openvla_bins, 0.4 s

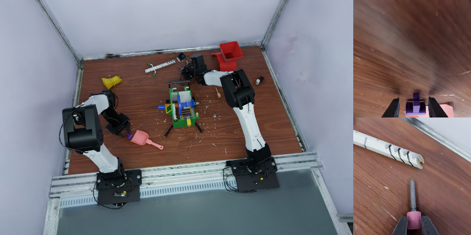R 43 -281 1180, -45 -33 83, 74 -67 13, 15. L -253 76 998, 26 61 75, 65 -69 33, 31. Camera 936, -2 -46 -89

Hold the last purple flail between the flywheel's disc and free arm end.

128 128 128 128 128 128 0 128 128 128 128 128 128 86
